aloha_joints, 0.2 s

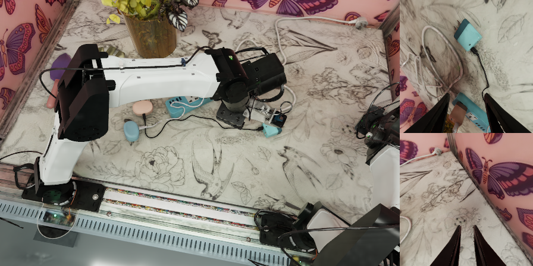R joints -28 61 32 -12 1 0, 281 -450 121, 67 -35 -65, -46 -89 0, 24. L joints -61 126 107 -55 -13 49, 276 -111 86, 34 -16 -93, -88 28 -37, 63. Camera -102 -69 700, 43 7 -90, 17 -98 0
[-1.066, 2.193, 1.874, -0.953, -0.222, 0.861, 0.67, -0.480, 1.069, 0.561, -0.206, 0.012, -0.004, 0.25]

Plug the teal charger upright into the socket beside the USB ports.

[-1.071, 2.109, 1.722, -0.694, -0.159, 0.660, 0.67, -0.480, 1.069, 0.561, -0.206, 0.012, -0.004, 0.26]
